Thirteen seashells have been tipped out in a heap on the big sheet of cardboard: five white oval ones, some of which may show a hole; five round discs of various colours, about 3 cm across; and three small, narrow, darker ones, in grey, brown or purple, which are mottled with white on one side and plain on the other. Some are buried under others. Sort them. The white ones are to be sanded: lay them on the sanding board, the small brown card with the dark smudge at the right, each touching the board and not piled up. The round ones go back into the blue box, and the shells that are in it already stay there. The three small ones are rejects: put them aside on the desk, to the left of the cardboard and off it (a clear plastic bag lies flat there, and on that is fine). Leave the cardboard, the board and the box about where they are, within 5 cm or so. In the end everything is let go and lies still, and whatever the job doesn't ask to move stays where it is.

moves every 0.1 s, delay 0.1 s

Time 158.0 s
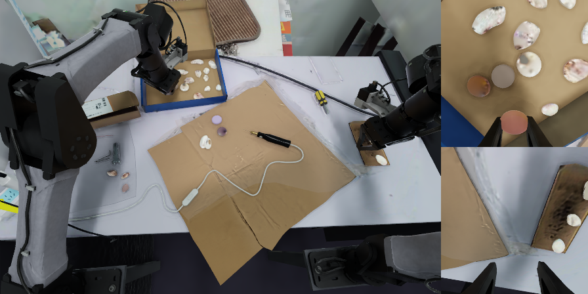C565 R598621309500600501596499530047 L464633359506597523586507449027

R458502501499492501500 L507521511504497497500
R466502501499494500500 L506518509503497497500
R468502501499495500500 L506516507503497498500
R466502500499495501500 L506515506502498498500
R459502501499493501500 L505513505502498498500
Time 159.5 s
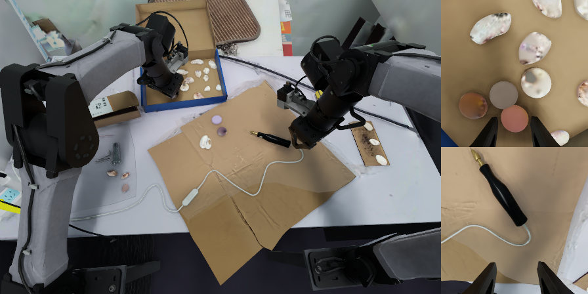C565 R554621311499600503578499562047 L465639362508596528588507453038

R465506505497494499500
R458506506497492499500
R467506502496494499500
R470507500496494499500 L500484500
R469506499496494498500 L500469500
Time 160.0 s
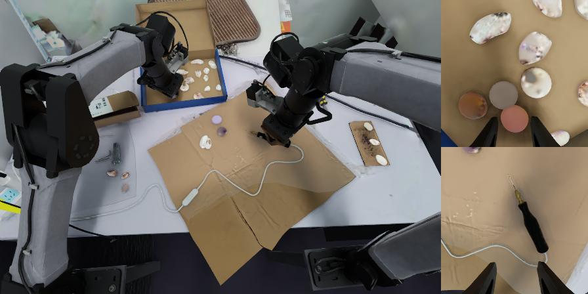C565 R539620314498600504570498571047 L465639362508596528588507453038

R461507500495492498500 L500455500
R468508497495493497500 L499460497
R470509496494493497500 L492464491498500500500
R470509495494493496500 L486467485497500501500
R463509498494491496500 L483457484499500500500
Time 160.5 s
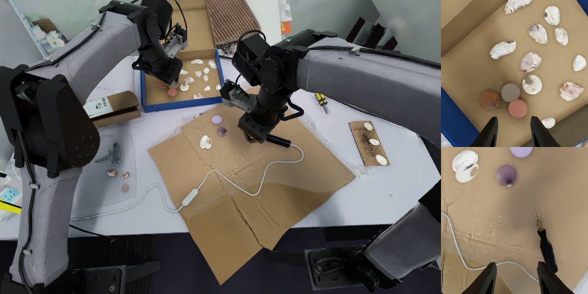C565 R525620316496600505562498578047 L465627364509595530588507453038

R472510495494493496500 L487454490
R473510494494493496500 L477446491503501499500
R473510494494492496500 L469443488503502499500
R464510497494490496500 L461443485502502500500
R472512494494492495500 L468449486
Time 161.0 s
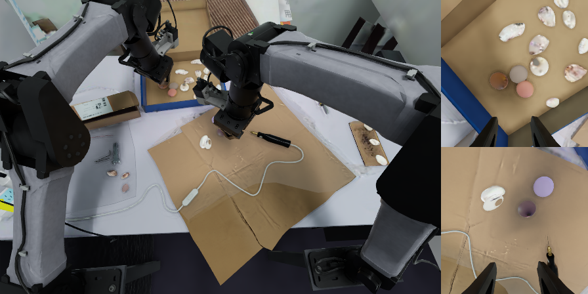C565 R510619318495600506554498584047 L458622361508596527589506454038

R477520491494491495500 L469456482501503500500
R484525491493491494500 L473464479500504500500
R483526494494491495500 L473466478499504500500
R483526495495491495500 L476465481501504500500
R487523493495492495500 L479464484502504500500
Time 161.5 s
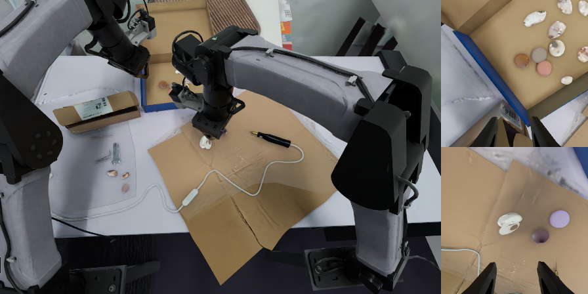C565 R498623318496600505546498589047 L446614358507596526589505455038

R493518494495494496500 L486468486502504500500
R498520494495496496500 L494472488502504500500
R502522494495497496500 L498476489502504499500
R503524494495497496500 L499476490502503499500
R503527494495498496500 L498475490502503499500
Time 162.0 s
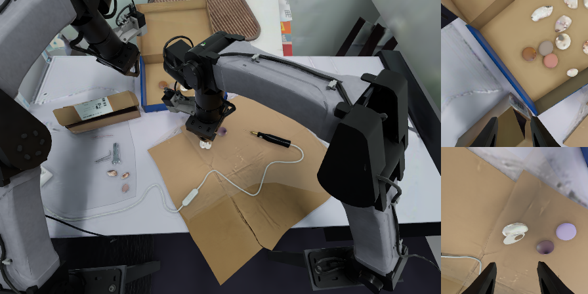C565 R495625318496600505542498591047 L442611356507596526589506454038

R503530494495498496500 L498475490502502500500
R502531495495498496500 L498477492503502500500
R501530496496498497500 L498483495
R500527496496498497500 L498493497
R501524496496498497500 L499502499
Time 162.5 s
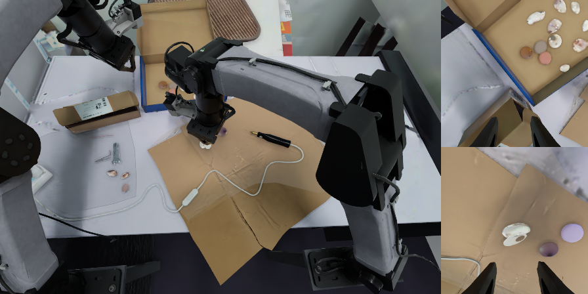C565 R496628317497600503542498591047 L442604354508595529588507452038

R500522496496498497500 L499507499
R501521496496498497500 L500506500
R501521496496498497500 L500505501
R501521496496498497500 L500502502
R501518496497499497500 L501502501
